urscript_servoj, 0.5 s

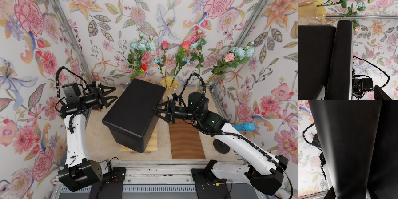R joints 44 69 73 -17 -32 87, 206 30 393, 23 95 -20, -10 -18 -98, 38. L joints 21 73 81 -40 82 -58, 295 241 411, 47 -88 -7, 2 -7 100, 64. Camera -127 67 878, 64 -1 -77, 0 -100 1
servoj([0.7599, 1.2074, 1.2747, -0.2951, -0.5517, 1.5227]) # right
rq_move(152) # right
servoj([0.3616, 1.2771, 1.4153, -0.7046, 1.4280, -1.0086]) # left
rq_move(81) # left

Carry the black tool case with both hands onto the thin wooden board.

rq_move(164) # right
servoj([0.3495, 1.2287, 1.3059, -0.5998, 1.4258, -1.0251]) # left
